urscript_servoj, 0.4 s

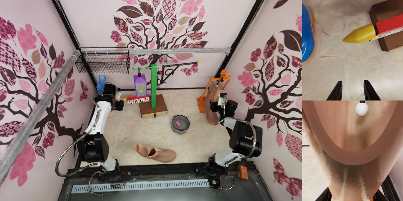R joints -24 92 44 27 -19 -7, 438 -438 174, 94 -6 -34, -6 -100 1, 55. L joints 0 91 85 -56 5 8, 385 288 218, 46 -7 -88, -15 -99 0, 34. Camera -137 84 911, 64 -3 -77, -4 -100 0
servoj([-0.4202, 1.6079, 0.7690, 0.4669, -0.3352, -0.1248]) # right
rq_move(100) # right
servoj([-0.0015, 1.5854, 1.4824, -0.9780, 0.0831, 0.1348]) # left
rq_move(161) # left

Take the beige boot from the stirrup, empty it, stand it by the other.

servoj([-0.4298, 1.5077, 1.0046, -0.1791, -0.3011, -0.2306]) # right
rq_move(215) # right
rq_move(160) # left
